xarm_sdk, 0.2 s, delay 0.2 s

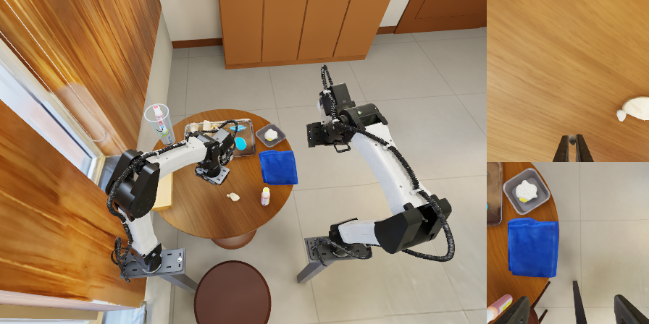R 284 -262 249, 47 0 -88, 0 -100 0, 69. L 260 93 57, 2 -1 -100, -57 -82 0, 6. Camera -193 2 900, 53 -2 -85, -7 -100 -3
right.set_servo_cartesian([283.9, -262.4, 248.9, -179.7, -28.1, -0.3])
right.set_gripper_position(626)
left.set_servo_cartesian([259.7, 92.6, 57.4, -179.7, -1.5, -34.5])
left.set_gripper_position(57)

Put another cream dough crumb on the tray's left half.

right.set_servo_cartesian([283.8, -262.4, 249.1, -179.7, -28.1, -0.3])
right.set_gripper_position(628)
left.set_servo_cartesian([331.2, 101.1, 67.5, -176.2, -1.0, -30.5])
left.set_gripper_position(29)
